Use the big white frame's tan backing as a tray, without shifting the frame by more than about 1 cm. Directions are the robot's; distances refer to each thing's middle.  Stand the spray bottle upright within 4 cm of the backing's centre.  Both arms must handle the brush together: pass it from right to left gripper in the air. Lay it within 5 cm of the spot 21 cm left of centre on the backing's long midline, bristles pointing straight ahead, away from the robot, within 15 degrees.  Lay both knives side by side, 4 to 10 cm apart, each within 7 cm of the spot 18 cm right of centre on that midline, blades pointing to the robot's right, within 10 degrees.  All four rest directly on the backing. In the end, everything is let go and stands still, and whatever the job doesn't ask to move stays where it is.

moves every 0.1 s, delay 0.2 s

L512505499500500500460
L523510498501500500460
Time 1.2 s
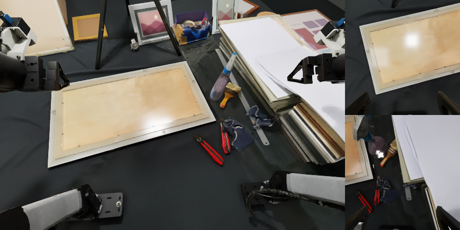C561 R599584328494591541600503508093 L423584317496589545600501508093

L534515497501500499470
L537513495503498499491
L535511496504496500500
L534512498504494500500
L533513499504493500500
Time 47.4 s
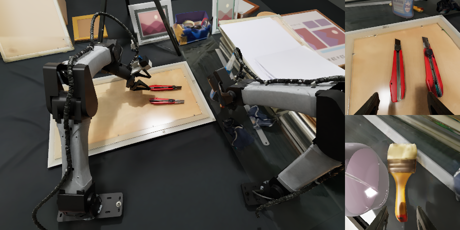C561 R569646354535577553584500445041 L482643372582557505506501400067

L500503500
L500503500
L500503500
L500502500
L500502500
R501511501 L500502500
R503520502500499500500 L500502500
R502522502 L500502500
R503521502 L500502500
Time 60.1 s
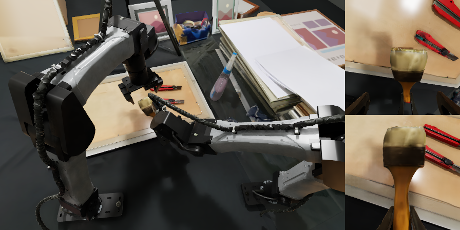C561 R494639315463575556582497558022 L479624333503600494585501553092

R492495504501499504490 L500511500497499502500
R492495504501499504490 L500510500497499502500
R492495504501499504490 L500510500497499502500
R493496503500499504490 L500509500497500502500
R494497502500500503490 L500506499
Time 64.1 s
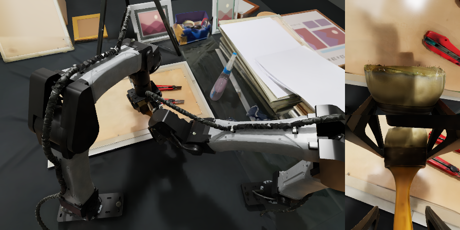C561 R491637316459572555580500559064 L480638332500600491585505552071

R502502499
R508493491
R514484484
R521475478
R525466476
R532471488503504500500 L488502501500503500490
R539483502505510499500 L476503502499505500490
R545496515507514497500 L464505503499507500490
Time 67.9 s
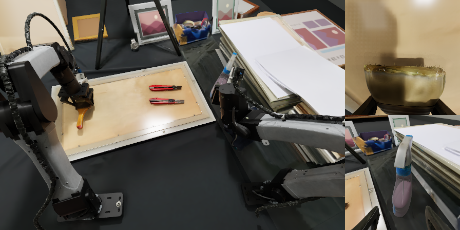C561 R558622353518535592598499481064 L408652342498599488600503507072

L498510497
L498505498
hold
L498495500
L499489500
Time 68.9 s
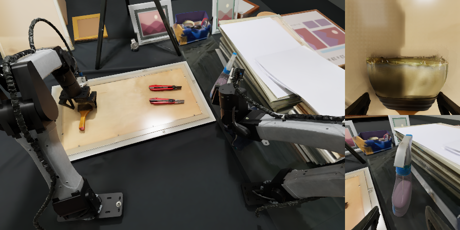C561 R558622353518535592598498481064 L408655341498599485600503506092

L495450495521500502500
L497462495519501501500
L500475500514501500500
L501479501512501500500
L501479502512501500500
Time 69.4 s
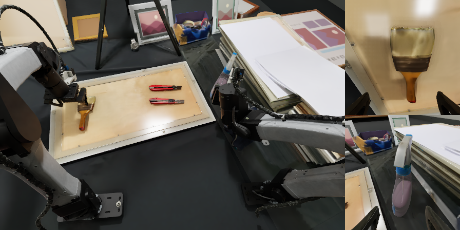C561 R558622353518535592598498481064 L405641335495600503600504508093

L501478499512501500500
L500475500512501500500
L500475502512501501500
L501477502511501500500
L502479500510501500500
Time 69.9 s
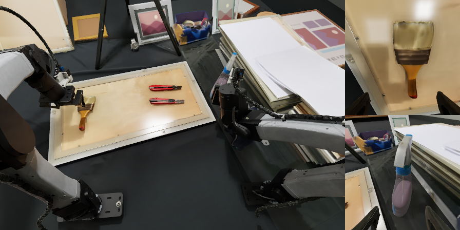C561 R558622353518535592598498481064 L404638332495599509600504508093

L501479501510501500500
L502481503509501500500
L502483505508501500500
L503485506507501500500
L503485505507501500500
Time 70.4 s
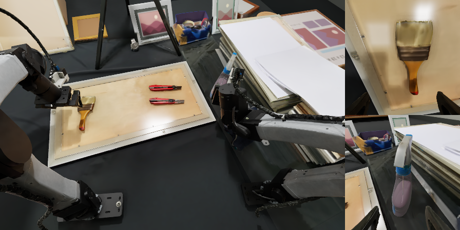C561 R558622353518535592598498481064 L404636331495599513600504508093

L503485505506501500500
L503485505506501500500
L503486505506501500500
L502490504504501500500
L501495503
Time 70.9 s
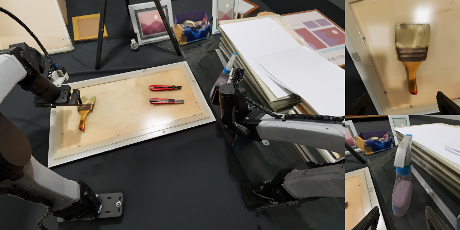C561 R558622352518535592598498481064 L404634331495599516600503508093

hold
hold
hold
R503503512
R506507524
R506510535
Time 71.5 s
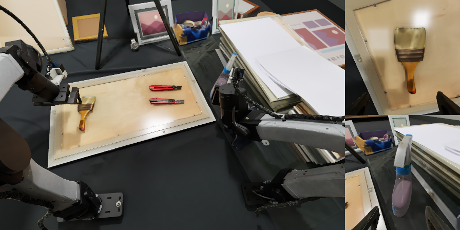C561 R558622353518535592598499481064 L404632332496598519600503508093

R504506539501498502500
R497496533503496503500
R494492530505496504500
R493492527505496503500
R494494526504497503500
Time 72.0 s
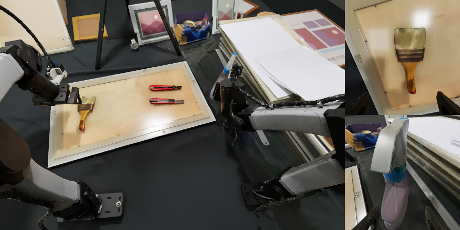C561 R563629362521538590598496479064 L404632332496598519600503508093

R496494523503497502500
R495492518503497502500 L500502500
R495492516503498502500 L500502500
R496493515503498502500 L500502500
R497494516502498502500 L500502499
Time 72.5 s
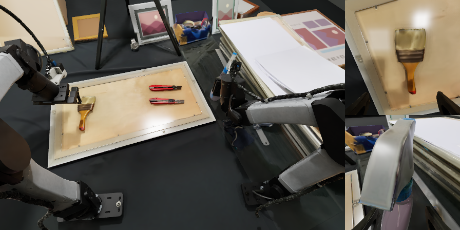C561 R563630368519537591598497480064 L404632332495598519600503508093

R498495516502498502500 L500502499
R497494517502498501500
R496494514502498501500
R496493511503498501500
R496493508503499502500
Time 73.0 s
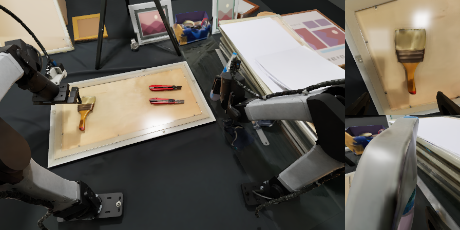C561 R564631372519537591598497481064 L404632332496598519600503508093

R496493508503499502500
R497494507
R497494507
R497493507
R498494505
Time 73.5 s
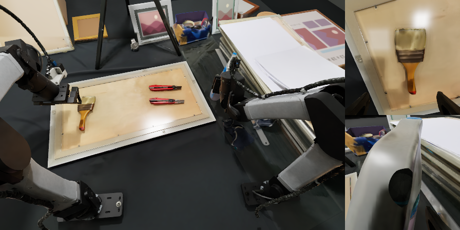C561 R563631372518537591598498481064 L404632332496598519600503508093

R499497503
hold
hold
hold
hold
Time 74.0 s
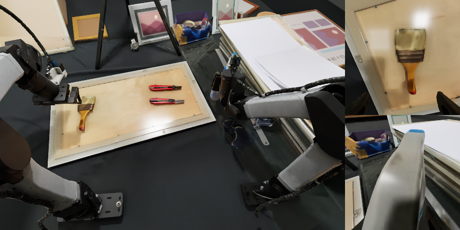C561 R563629374517535592598500482064 L404632332496598519600503508093

hold
R500501499500500499460
R500500499500500500460
R500500499500500500460
R500501499499500500463
R500501499499500500463
R500501499499500500463
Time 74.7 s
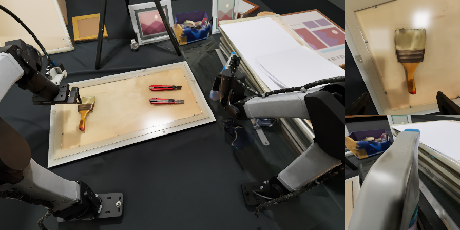C561 R563629374517535592598499482038 L404632332496598519600503508093

R500489499
R500477499
R500465499
R500453498
R500454500504500502490
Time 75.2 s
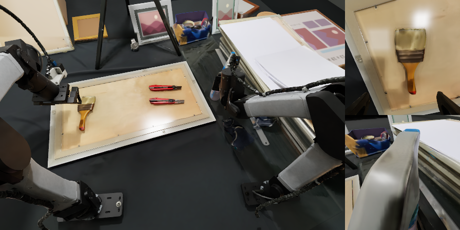C561 R563629374518538591598497482037 L404632332496598519600503508093

R500461501506500503490
R500472501506500503490
R500479501505501502490
R500477502506501503490
R500476502506501503490
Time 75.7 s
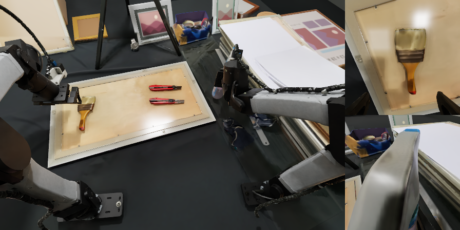C561 R563623373517540590598496483037 L404632332496598519600503508093

R500476502507501503490
R500478503506501503490
R500484503505501502490
R500492502503501501490
R501498501
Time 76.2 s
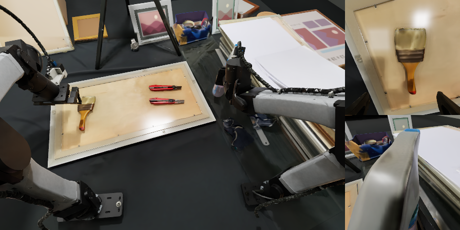C561 R563619373517538591598498483037 L404632332496598519600503508093

hold
hold
hold
hold
hold
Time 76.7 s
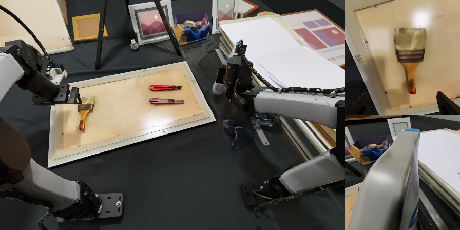C561 R563617374517536592598499482037 L404632332496598519600503508093

R500502499
R499502499
R487499497499497500490
R475495494499493500490
R465491492499490500490
R455487490499488500490
R453486490499487500490
R453487489499487499490
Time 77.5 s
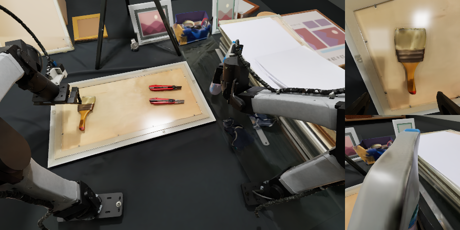C561 R555615373512535593599499488037 L404632332496598519600503508093

R454491489499486499490
R454494488498486499490
R453497489497485499490
R451500489497485498490
R450504489497485498490
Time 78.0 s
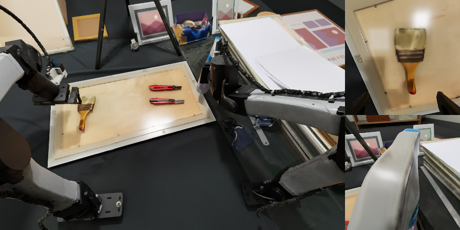C561 R540610369499533594600500501037 L404632332496598519600503508093

R449511489496485497490
R448518489495485496490
R448520489495485496490
R449519489496485496490
R449517489496485497490
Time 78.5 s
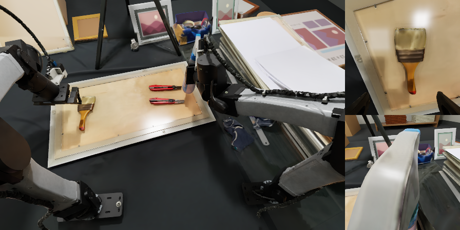C561 R520607366482532593598501518037 L404632332496598519600503508093

R448516489497485497490
R448516488497484497490
R447517487497484497490
R447517487497484497490
R447516487497484497490
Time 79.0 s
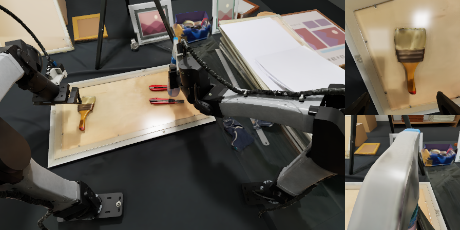C561 R505608363470533590595500532037 L404632332496598519600503508093

R447516486497484497490
R448517486497484497490
R448519485497484497490
R448520485497484496490
R448521484497484496490
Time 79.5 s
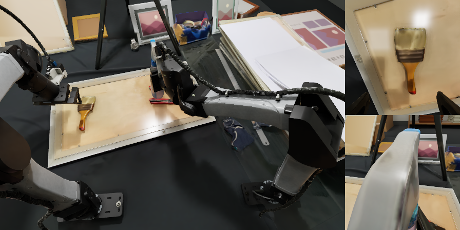C561 R487608359456532584589500546037 L404632332496598519600503508093

R448520484497484496490
R448520483497484496490
R449522483497483496490
R450524483497483496490
R463534485497486496490
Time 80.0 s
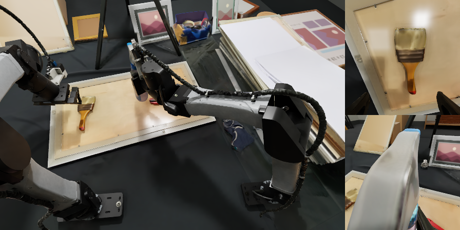C561 R469610356444532577581500559037 L404632332496598519600503508093

R474542487497490495490
R485545490497493496490
R489541493497495497490
R491531493498495498490
R493524493498495499490
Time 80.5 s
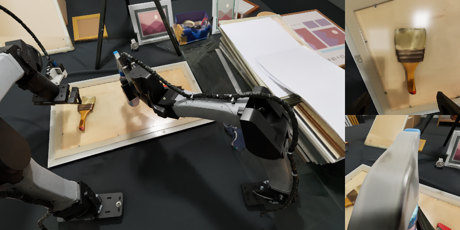C561 R459618354438535570575499567037 L404632332496598519600503508093

R493521492498496499540
R494522492498496498540
R495524492498496497537
R496530491496496495505
R498532492496496493500
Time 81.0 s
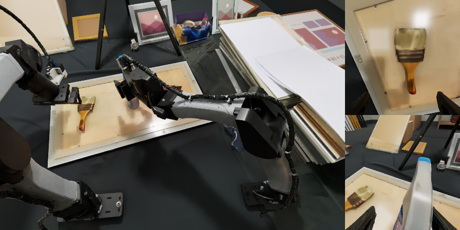C561 R458616355436530571574501567076 L404632332496598519600503508093

R499532493496497493500
R500527495496498494500
R501517497497499496500
R507501492
R514488487
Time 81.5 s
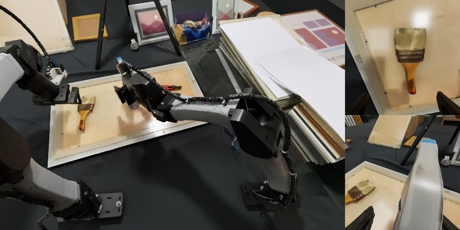C561 R457624352435535568572499569079 L404632332496598519600503508093

R521478481
R523455478502501504500
R522437478504501508500
R522433479505502509500
R517448488504502508500
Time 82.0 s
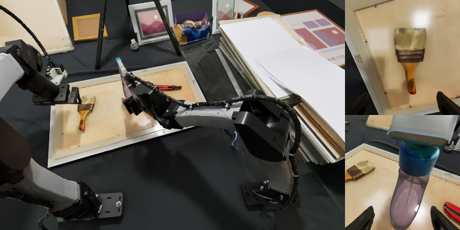C561 R463630345437544564570497571079 L404632332496598519600503508093

R517460490503503506500
R518467492503504505500
R520468490502504505500
R514464493503503506500
R512461495503503507500
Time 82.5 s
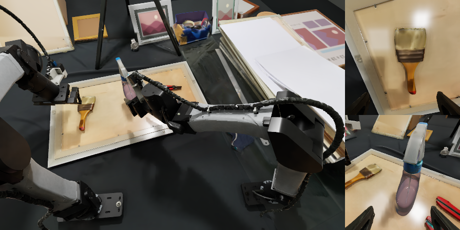C561 R470621337436542564570497572079 L404632332496598519600503508093

R512465496503504507500
R513469496502504506500
R512470496502504506500
R511468497502504506500
R511468497502504506500
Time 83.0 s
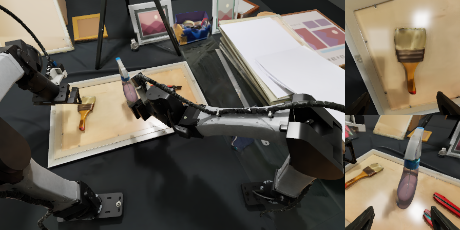C561 R472618334435541564569497572079 L404632332496598519600503508093

R512469497502503506500
R511471498502503506500
R509474500502503505500
R506474501502503505500
R506475502502503505500
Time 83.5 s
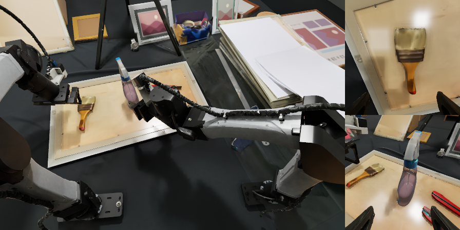C561 R474616332435540565570497572079 L404632332496598519600503508093

R506475502502503505500
R506475502502503505500
R505477502502503505500
R503485502501503504500
R501495501
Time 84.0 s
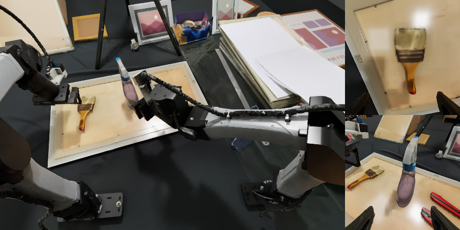C561 R475612332435538566570498571079 L404632332496598519600503508093

R499502501
R499502500
R499502500
R499502500
R499502500
